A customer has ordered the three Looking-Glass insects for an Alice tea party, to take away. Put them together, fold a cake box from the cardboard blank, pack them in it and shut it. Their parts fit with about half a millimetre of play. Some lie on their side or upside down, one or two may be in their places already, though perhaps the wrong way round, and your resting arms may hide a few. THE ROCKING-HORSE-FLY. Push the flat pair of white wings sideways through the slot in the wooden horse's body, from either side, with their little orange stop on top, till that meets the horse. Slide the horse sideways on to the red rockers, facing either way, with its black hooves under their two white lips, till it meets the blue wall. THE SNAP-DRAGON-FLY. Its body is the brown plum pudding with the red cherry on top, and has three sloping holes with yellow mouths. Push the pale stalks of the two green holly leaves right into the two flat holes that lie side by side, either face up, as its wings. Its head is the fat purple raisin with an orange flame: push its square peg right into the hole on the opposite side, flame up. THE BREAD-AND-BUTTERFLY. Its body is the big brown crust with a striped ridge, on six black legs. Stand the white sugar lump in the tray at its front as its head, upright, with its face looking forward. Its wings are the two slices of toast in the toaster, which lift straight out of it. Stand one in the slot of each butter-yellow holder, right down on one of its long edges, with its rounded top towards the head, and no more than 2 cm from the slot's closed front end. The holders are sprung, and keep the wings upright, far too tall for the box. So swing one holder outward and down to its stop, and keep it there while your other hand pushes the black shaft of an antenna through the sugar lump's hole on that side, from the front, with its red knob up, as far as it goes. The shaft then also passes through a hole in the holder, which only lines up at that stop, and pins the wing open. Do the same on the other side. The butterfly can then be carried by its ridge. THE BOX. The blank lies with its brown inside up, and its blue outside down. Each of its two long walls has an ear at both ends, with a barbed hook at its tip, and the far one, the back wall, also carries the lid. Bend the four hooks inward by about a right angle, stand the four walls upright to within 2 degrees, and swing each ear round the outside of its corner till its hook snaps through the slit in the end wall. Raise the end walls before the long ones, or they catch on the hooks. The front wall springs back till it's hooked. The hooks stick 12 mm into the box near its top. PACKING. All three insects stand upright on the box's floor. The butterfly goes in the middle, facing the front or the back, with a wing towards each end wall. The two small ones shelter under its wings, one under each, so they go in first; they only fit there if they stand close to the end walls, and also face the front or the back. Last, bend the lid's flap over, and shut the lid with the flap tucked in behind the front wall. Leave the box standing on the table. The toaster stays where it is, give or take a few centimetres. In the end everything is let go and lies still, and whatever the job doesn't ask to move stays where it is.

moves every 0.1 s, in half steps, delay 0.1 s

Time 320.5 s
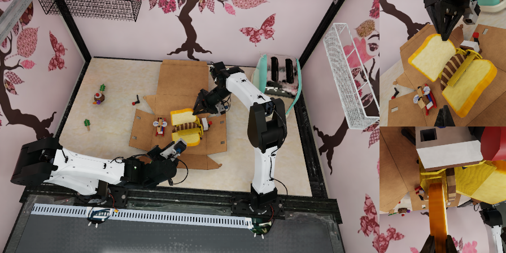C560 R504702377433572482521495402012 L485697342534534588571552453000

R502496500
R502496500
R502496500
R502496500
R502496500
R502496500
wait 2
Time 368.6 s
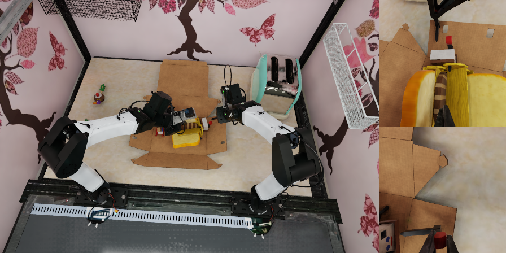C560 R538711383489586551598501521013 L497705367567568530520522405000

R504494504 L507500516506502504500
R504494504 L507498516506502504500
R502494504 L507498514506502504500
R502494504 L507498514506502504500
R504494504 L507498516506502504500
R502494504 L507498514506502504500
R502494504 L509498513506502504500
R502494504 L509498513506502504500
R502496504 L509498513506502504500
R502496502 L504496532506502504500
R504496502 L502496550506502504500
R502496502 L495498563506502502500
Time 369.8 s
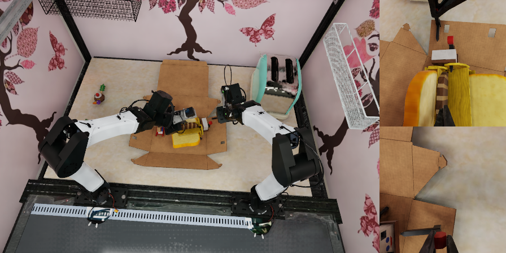C560 R538711383489585551598500520013 L497704369566568531521523405000

R502496502 L493504561504504502500
R502496502 L496516550502508502500
R504496502 L499526546502508502500
R504496502 L504522528502508500500
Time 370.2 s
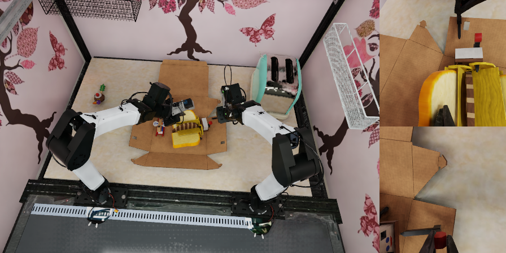C560 R538711383489585551598500520013 L495705379565569533522525406000

R502496502 L506524524502508500500
R502496502 L508518523504508498500
R502496502 L508522527506506498500
R502496502 L508516523506506498500
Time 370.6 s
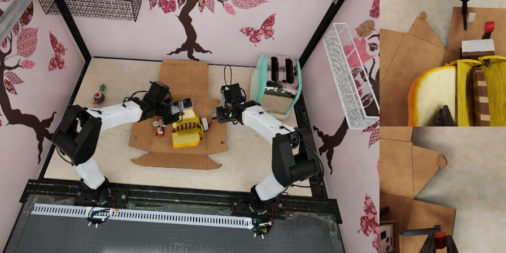C560 R538711383489585551598500520013 L494710382564570531521523405000

R502496502 L509514519506506498500
R502496502 L509512515506506498500
R502496502 L509514515504506498500
L507518516504504498500
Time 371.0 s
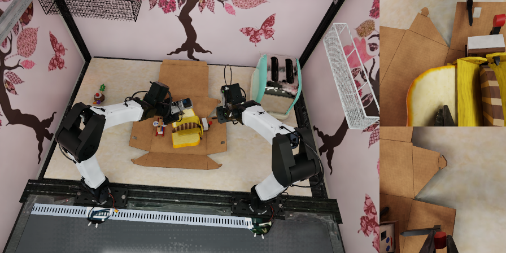C560 R538711383489585551598500520013 L494712384565570531520524405000

L507520516504504498500
L507520516504504498500
L507516512504506498500
L507512508502506498500
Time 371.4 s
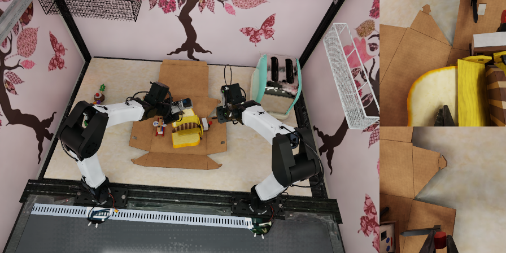C560 R538711383489585551598500520013 L494714385565569532521524405000

L506508504
L506508504
L506508504
L506508504
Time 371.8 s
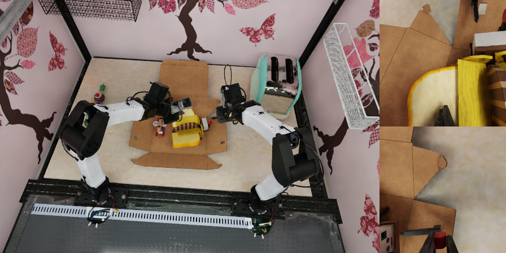C560 R538711383489585551598500520013 L494715385565569532520524405000

L506508504
L506508504
L506506504
L504506502
L502504502
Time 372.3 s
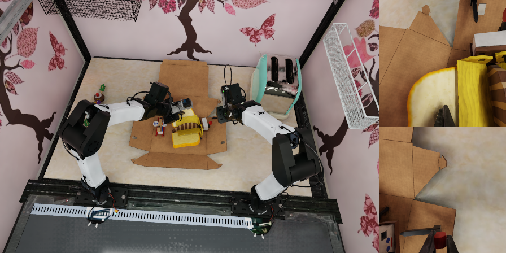C560 R538711383489585551598500520013 L494715386566568531519525405000

L502504502
L500504502
L502504500
L500504500
hold
L500504500
L500504502
L500504500
hold
R494502498 L500502500
R490504495498502498500
R483504493 L500500502
R481506491498504498500
R483510491
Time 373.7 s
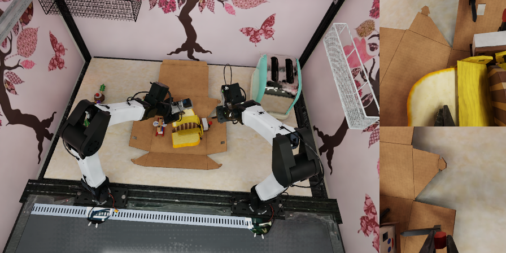C560 R538710383490585552598500519013 L494715386567568531519525405000

R491510491496504498500
R497510492496504498500
R497512492
R495512492
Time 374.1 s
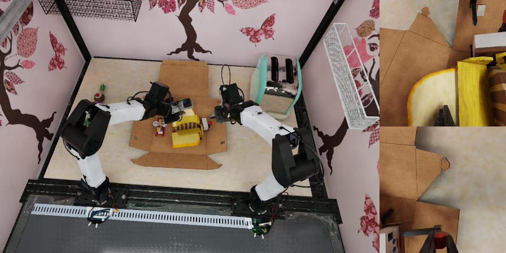C560 R537710383490585552598500518013 L495715386567568531518525405000

R495510492
R495510492
R493510492
R493510492
R493510492
R493512492
R493510492
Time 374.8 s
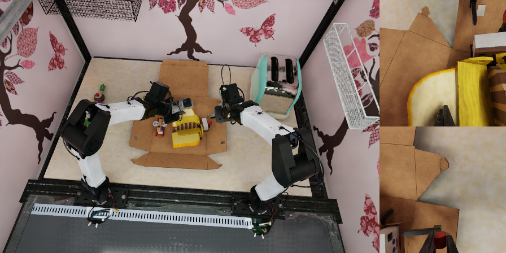C560 R537710383491585552599500517013 L495715386567568531518525405000

R496510494
R498510496
R498510496
R498510496
R498510496
R498510496
R498510496
R498510496
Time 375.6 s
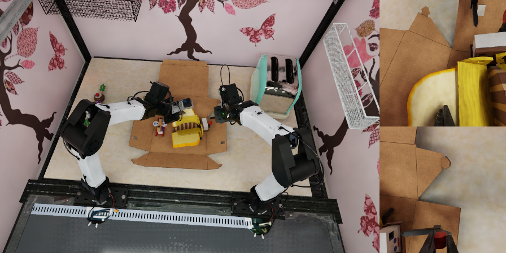C560 R536710383491585552598500517013 L495715386567568531518525405000

R500510498
R500510498
R500510498
R500508498
R494510496496498498508
R490512495
R483512493
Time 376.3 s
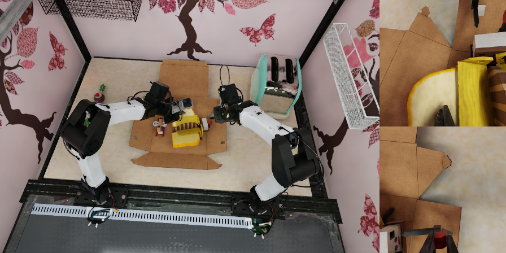C560 R536710382491585552598500518014 L495715386567568531518525405000

R483514493
R488512495
R496510496
R500508500
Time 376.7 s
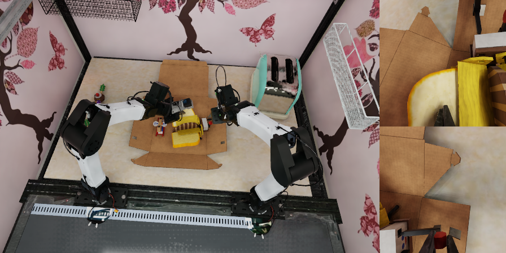C560 R533711381490585551598500519014 L495715386567568531518525405000

R502508500
R502508500
R500508500
R500508500
R500508500
R500508500
R500508500
R500506498
R500504500
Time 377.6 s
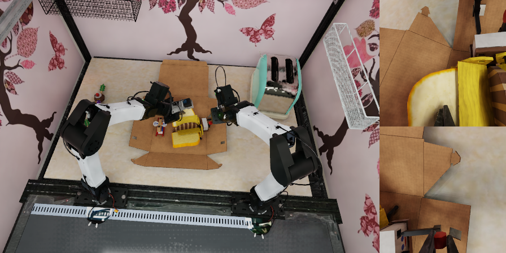C560 R533712382491586551598500518014 L495715386567568531518525405000

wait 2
R494500498
R488500497
R484500495500498500500
R490502497
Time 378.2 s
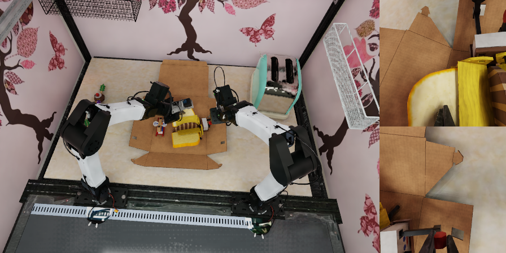C560 R532712381491586550598500519014 L495715386567568531518525405000

R496502498
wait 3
R494500498
R488500497
R484500497
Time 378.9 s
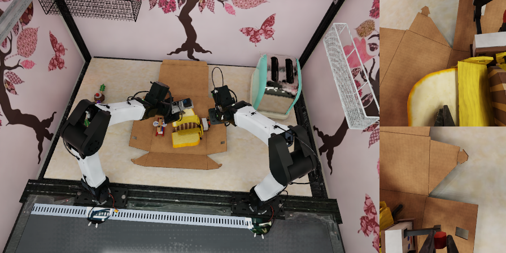C560 R530712381491586550598500519014 L495715386567568531518525405000

R484500497502498500500
R486500497
R486500497
R488500499
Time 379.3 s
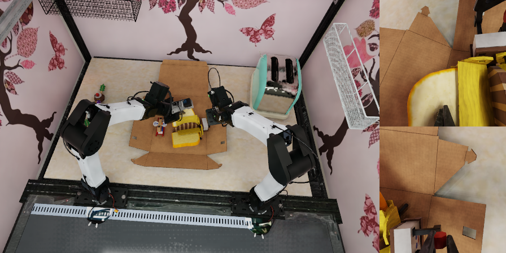C560 R528712380491586551598499520014 L495715386567568531518525405000

R492500501
hold
hold
hold
